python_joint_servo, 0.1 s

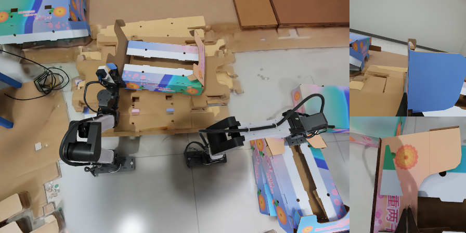R joints -84 79 71 -48 1 0, 37 -584 207, 5 -55 -83, -100 -10 0, 0. L joints -8 84 24 68 -2 -14, 406 178 245, 98 -11 15, -14 -96 25, 3. Camera -151 -29 1017, 36 -6 -93, -8 -100 3
right.servo_j([-1.468, 1.387, 1.232, -0.839, 0.013, 0.007])
right.gripper.move(0.000)
left.servo_j([-0.141, 1.472, 0.421, 1.194, -0.026, -0.246])
left.gripper.move(0.003)

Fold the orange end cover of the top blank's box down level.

right.servo_j([-1.465, 1.386, 1.224, -0.831, 0.018, 0.013])
left.gripper.move(0.000)
